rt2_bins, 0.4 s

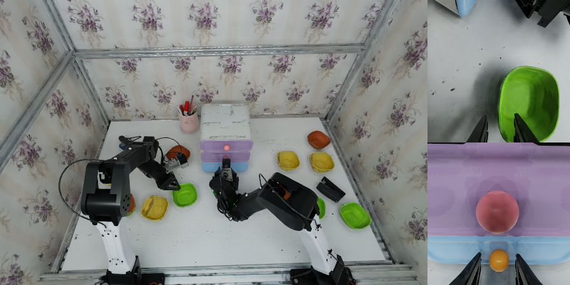R 410 -12 43, 96 -4 -27, -5 -100 -1, 43. L 340 187 45, -8 -55 -83, -85 -40 34, 31. Camera -129 51 877, 64 -2 -77, -3 -100 0

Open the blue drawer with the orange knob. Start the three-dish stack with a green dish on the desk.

0 126 129 128 127 128 128 255 130 128 123 128 133 129 255
